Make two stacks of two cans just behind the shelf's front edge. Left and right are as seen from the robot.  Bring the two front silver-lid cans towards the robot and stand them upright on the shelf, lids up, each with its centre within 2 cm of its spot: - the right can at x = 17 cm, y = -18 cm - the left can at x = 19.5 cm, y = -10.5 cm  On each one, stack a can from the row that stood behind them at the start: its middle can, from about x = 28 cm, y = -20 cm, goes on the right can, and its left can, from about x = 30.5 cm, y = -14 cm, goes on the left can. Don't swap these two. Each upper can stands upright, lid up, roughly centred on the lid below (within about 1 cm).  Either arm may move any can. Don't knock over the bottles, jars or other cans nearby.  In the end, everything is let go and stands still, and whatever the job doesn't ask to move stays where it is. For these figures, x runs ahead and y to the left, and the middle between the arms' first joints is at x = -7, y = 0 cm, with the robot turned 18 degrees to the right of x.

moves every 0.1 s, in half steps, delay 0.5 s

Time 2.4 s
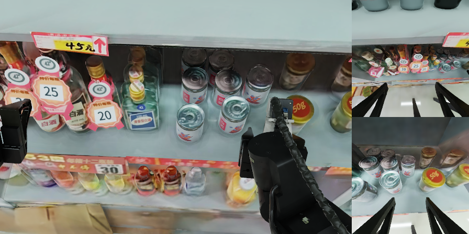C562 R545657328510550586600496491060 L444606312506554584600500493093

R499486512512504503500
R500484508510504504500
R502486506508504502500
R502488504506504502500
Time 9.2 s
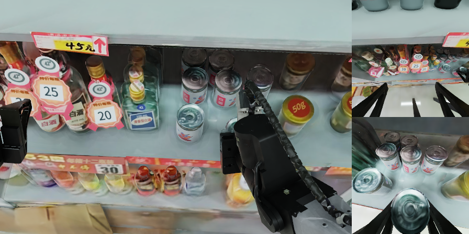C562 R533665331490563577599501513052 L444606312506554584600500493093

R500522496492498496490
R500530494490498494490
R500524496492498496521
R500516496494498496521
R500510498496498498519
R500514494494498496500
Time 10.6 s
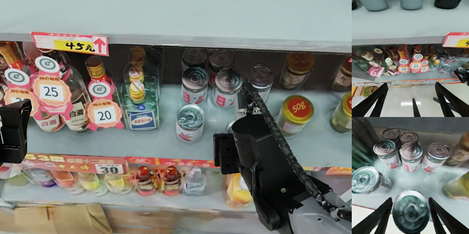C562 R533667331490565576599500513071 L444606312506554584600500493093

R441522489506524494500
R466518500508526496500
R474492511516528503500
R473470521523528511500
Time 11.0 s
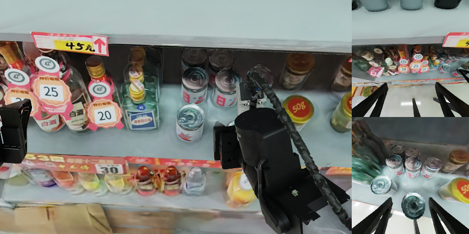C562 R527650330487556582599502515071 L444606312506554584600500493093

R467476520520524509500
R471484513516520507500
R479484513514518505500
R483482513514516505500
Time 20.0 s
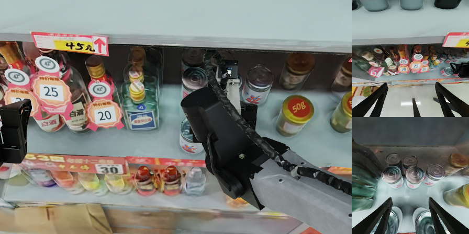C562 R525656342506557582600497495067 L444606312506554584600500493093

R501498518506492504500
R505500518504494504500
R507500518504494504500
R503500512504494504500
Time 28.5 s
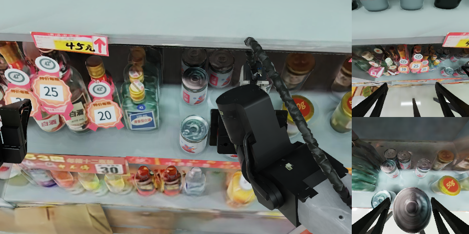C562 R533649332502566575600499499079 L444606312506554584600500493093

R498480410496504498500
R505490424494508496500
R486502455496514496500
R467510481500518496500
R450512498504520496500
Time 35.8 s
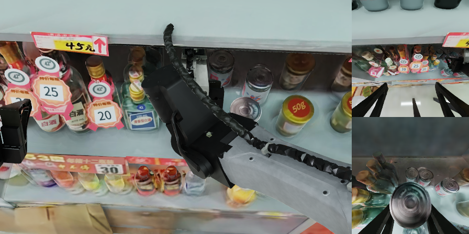C562 R511644345503552585600500497051 L444606312506554584600500493093

R499478478502504510490
R497478482502504510490
R497478482504504510490
R497478482504502510490
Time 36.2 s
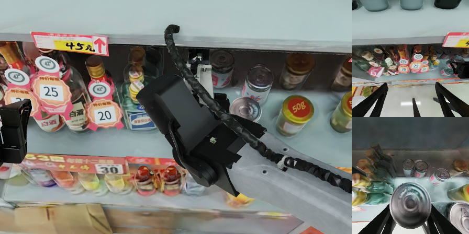C562 R513646337506562578600498494051 L444606312506554584600500493093

R497476486507502512490
R498474490506502510490
R500478494506502508490
R500480496506502508490
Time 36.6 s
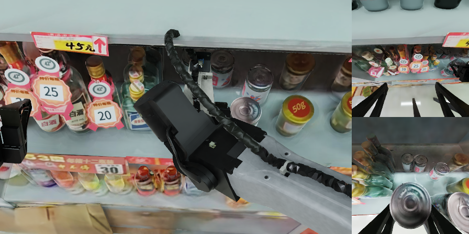C562 R514648334507565576600498493051 L444606312506554584600500493093

R500478498506502508490
R500478498508502508490
R500480498506502506490
R500486498506502504490
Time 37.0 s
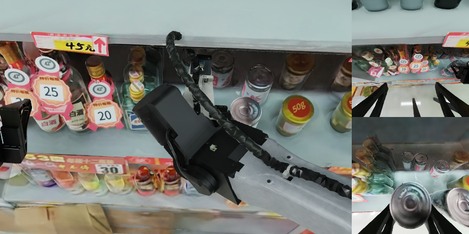C562 R513647333506565575600499493051 L444606312506554584600500493093

R502494500
hold
R504500502
R504500502
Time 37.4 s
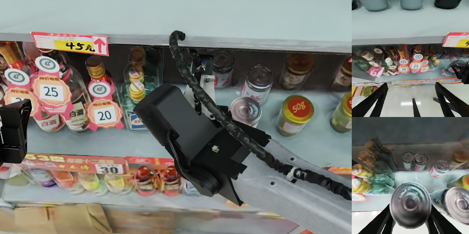C562 R513645333504564577600502493051 L444606312506554584600500493093

hold
hold
R498496502
hold
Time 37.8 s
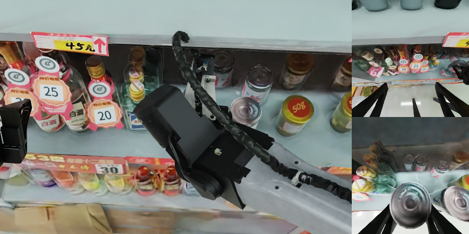C562 R513645332504564577600503493051 L444606312506554584600500493093

hold
hold
R498504498498500500490
R498510494
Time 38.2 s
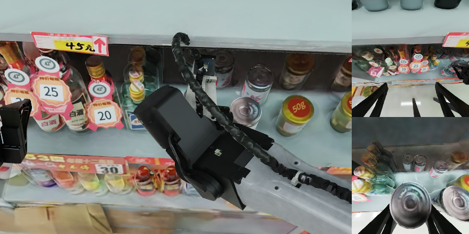C562 R513645332505563577600503492051 L444606312506554584600500493093

R498510494
R500516492496500496490
R500518492
R500518494
R502518494496500496490
R504516498
R504514498
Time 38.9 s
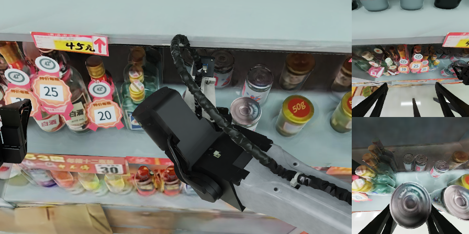C562 R513645332504563577600503492051 L444606312506554584600500493093

R502512498
R502512500
R502510500
R502510500
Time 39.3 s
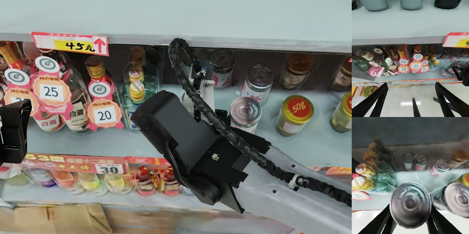C562 R512646331504563577600503492051 L444606312506554584600500493093

R502510500
R502506500
hold
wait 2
R498508498498500496490
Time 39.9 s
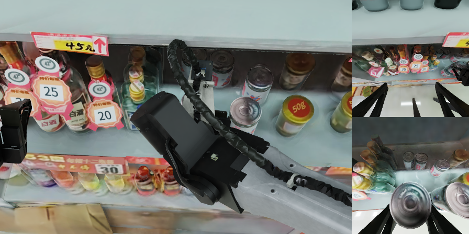C562 R513647331505564577600502492051 L444606312506554584600500493093

R498516498496500494490
R500522500494500492490
R500522500494500492490
R500512500498500496521
R500504500498500498521
R502504498498500498519
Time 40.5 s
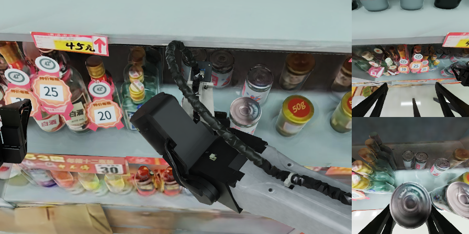C562 R513648331506565576600500492051 L444606312506554584600500493093

R502504498
R502504498
R502504498
R501492482
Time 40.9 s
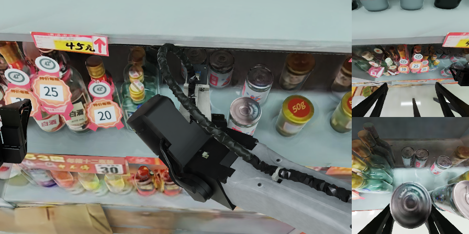C562 R512651331507566575600498492070 L444606312506554584600500493093

R498482466
R497462444
R497442432
R501426428504504504500
R509426426502506502500
R518452447500508498500
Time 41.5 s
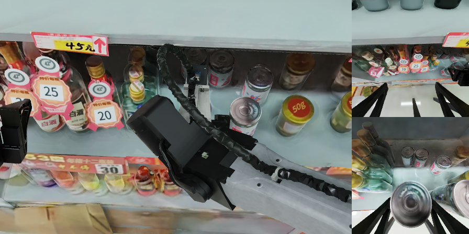C562 R512651328508567574600496493071 L444606312506554584600500493093

R525474471500508496500
R528488489500508496500
R520490495500506498500
R514488497
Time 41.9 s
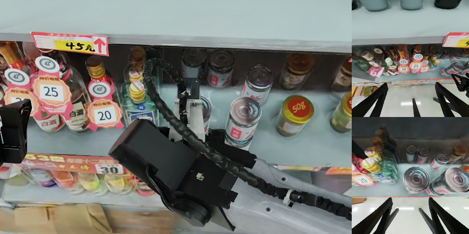C562 R508643319504566575600498496071 L444606312506554584600500493093

R512486497
R508486500
R504488500
R500492502
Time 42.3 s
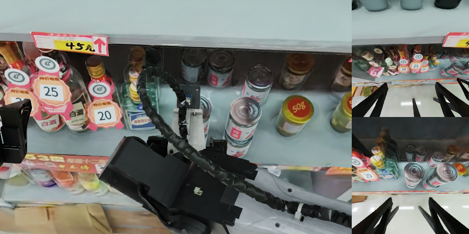C562 R510641315507567574600497494071 L444606312506554584600500493093

hold
hold
hold
hold
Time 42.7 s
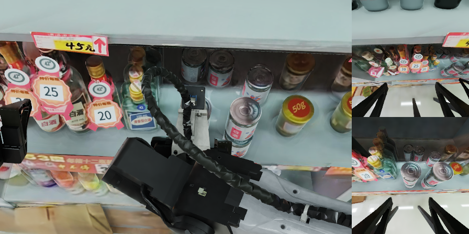C562 R511640314507566574600497493071 L444606312506554584600500493093

hold
hold
hold
hold
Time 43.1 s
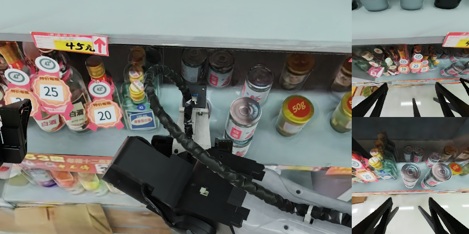C562 R511639314507566574600497493071 L444606312506554584600500493093

hold
hold
hold
hold
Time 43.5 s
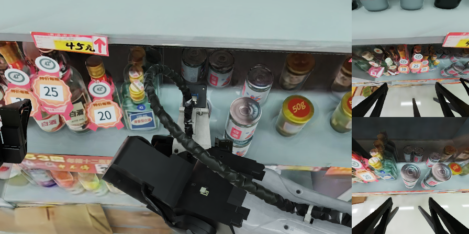C562 R511639315507566574600497493071 L444606312506554584600500493093

hold
hold
hold
hold
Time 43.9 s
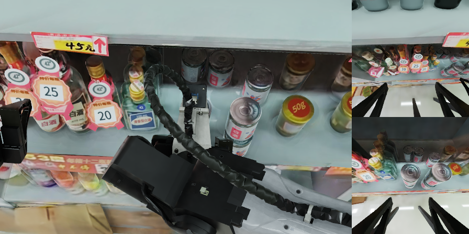C562 R511639315507566574600497493071 L444606312506554584600500493093

done
